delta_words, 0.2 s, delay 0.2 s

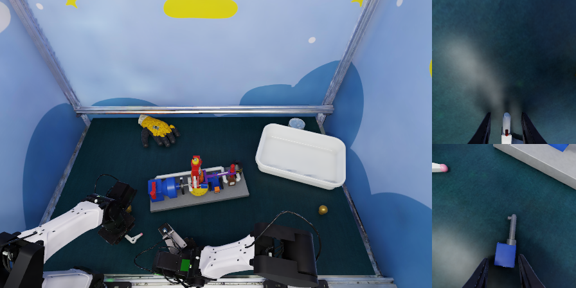R -123 863 258, -31 77 56, 79 -12 60, 32. L -326 866 306, -9 99 6, 55 -1 83, 34. Camera 883, 0 77 64, 100 0 0

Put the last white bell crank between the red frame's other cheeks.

R right 2 down 1 tipaway 0 close 4 L right 0 close 4
